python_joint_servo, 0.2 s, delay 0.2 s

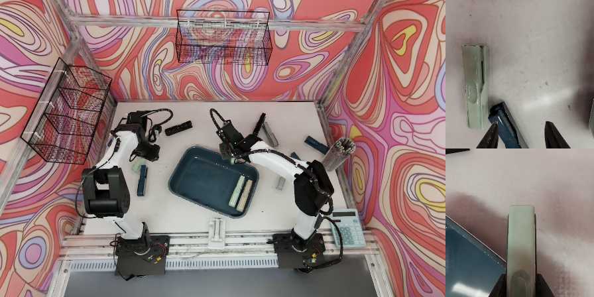R joints 42 104 82 -38 15 24, 363 -37 128, 53 12 -84, 23 -97 1, 25. L joints 0 97 75 -56 3 23, 346 297 102, 19 -6 -98, -38 -92 -1, 45. Camera -156 26 980, 52 -3 -85, -2 -100 3
right.servo_j([0.740, 1.813, 1.423, -0.659, 0.267, 0.427])
right.gripper.move(0.025)
left.servo_j([-0.001, 1.694, 1.302, -0.982, 0.052, 0.397])
left.gripper.move(0.045)

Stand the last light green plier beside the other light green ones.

right.servo_j([0.908, 1.747, 1.398, -0.842, 0.513, 0.877])
right.gripper.move(0.008)
left.servo_j([0.175, 1.815, 1.354, -0.907, 0.129, 0.619])
left.gripper.move(0.046)
